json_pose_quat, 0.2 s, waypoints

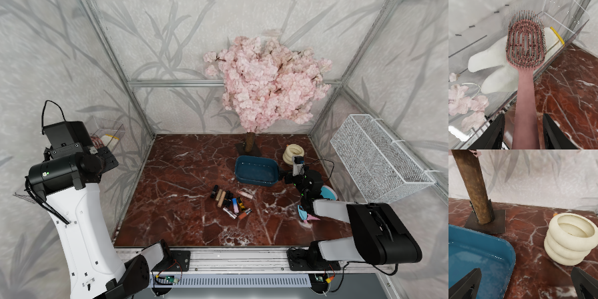R 390 -271 125, 95 13 -29, 15 -99 4, 95. L 231 468 387, 50 54 -68, 69 -72 -8, 47. Camera -54 58 797, 64 0 -77, 0 -100 0
{"right": {"position": [0.390, -0.271, 0.125], "rotation": [0.029, -0.799, -0.070, -0.597], "gripper": 0.095}, "left": {"position": [0.231, 0.468, 0.387], "rotation": [0.181, -0.856, -0.324, -0.360], "gripper": 0.047}}

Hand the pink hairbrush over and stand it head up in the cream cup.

{"right": {"position": [0.390, -0.271, 0.126]}, "left": {"position": [0.240, 0.474, 0.382], "rotation": [0.184, -0.855, -0.315, -0.368], "gripper": 0.046}}
